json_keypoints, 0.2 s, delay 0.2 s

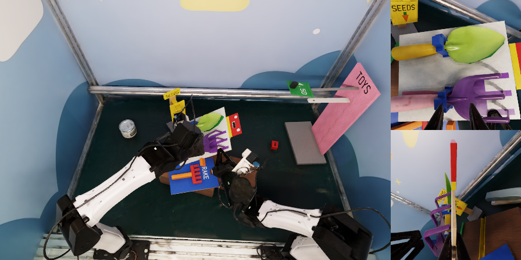R 302 -47 230, 96 27 0, 15 -52 -84, 4. L 321 41 260, 66 -33 -68, 0 -90 43, 33. Camera -100 17 963, 56 4 -83, 4 -100 -1
{"right": {"points": [186.5, -79.3, 230.1, 300.2, -40.6, 240.3, 303.8, -53.0, 220.5]}, "left": {"points": [242.5, 80.3, 341.7, 321.4, 17.3, 271.5, 321.2, 65.1, 248.4]}}

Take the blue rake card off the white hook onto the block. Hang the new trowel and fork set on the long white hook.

{"right": {"points": [185.3, -81.4, 237.1, 299.1, -44.0, 249.1, 302.4, -53.9, 232.1]}, "left": {"points": [217.1, 93.4, 374.4, 296.3, 30.8, 304.2, 295.7, 79.0, 280.9]}}
